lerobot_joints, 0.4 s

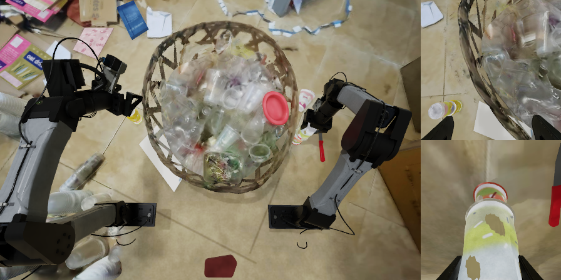R joints -17 136 90 -58 0 3, 353 -415 129, -22 7 -97, -34 -94 1, 53. L joints 3 83 71 -43 24 23, 375 263 402, 56 -38 -74, -49 -87 8, 82. Camera 82 2 964, 25 1 -97, 1 -100 -1
{"right_j1.pos": -16.6, "right_j2.pos": 135.6, "right_j3.pos": 90.3, "right_j4.pos": -58.0, "right_j5.pos": -0.4, "right_j6.pos": 3.0, "right_grip.pos": 57, "left_j1.pos": 3.4, "left_j2.pos": 82.8, "left_j3.pos": 71.5, "left_j4.pos": -42.9, "left_j5.pos": 24.5, "left_j6.pos": 23.0, "left_grip.pos": 89}

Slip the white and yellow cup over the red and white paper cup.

{"right_j1.pos": -16.6, "right_j2.pos": 136.3, "right_j3.pos": 87.2, "right_j4.pos": -54.5, "right_j5.pos": -0.5, "right_j6.pos": 3.0, "right_grip.pos": 55, "left_j1.pos": 3.4, "left_j2.pos": 82.8, "left_j3.pos": 71.5, "left_j4.pos": -42.9, "left_j5.pos": 24.5, "left_j6.pos": 23.0, "left_grip.pos": 90}
